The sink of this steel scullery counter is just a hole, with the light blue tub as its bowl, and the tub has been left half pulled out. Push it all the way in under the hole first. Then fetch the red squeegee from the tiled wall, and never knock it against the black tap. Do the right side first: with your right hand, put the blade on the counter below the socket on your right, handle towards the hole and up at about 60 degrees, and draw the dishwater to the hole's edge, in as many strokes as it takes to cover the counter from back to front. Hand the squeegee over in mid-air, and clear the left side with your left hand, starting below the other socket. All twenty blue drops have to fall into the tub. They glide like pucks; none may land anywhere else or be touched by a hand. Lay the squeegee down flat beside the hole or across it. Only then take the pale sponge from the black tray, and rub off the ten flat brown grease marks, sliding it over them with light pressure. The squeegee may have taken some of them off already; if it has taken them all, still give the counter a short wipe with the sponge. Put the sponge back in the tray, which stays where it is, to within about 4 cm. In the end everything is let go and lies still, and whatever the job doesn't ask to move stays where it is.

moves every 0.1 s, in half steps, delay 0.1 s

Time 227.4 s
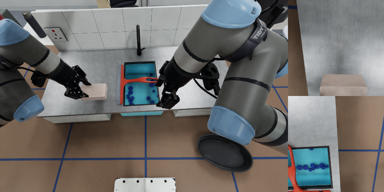C561 R513604308466594500499500400080 L439628328534594501495500600058

hold
L538500496
L630488477500502500490
L744468443500504500490
L725470444
L790442407500506500490
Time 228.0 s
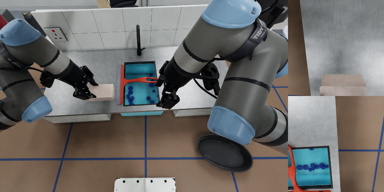C561 R513604308466594500499500400080 L452627326534594501496500600058

L718452422
L738434398500506500490
L705436404
L653450423
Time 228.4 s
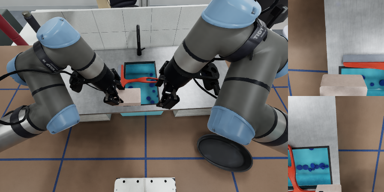C561 R513604308466594500499500400080 L482621317534594501498500600058

L599464447
L554480468
L526490482
L513496491
